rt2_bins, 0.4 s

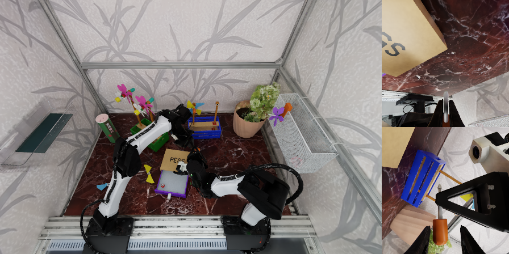R 313 -92 161, 98 1 -18, 15 50 85, 38. L 349 -67 142, -13 -48 -87, 78 -58 21, 5. Camera -134 -61 878, 65 0 -76, -1 -100 0

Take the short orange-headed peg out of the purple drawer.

0 127 128 128 128 128 129 147 128 128 128 128 128 128 255
